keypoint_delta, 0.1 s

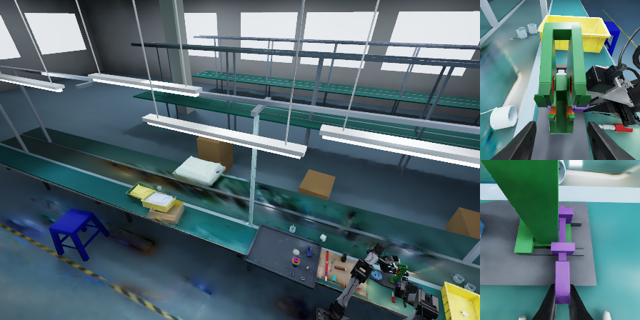R 1191 1727 883, 30 71 64, 92 -3 -39, 14. L 1151 1603 976, 82 46 -35, -39 0 -92, 58. Camera 1754, 0 54 84, 100 0 0

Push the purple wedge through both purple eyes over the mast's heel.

R500500500513499495487500505 L500500500498500496502500504
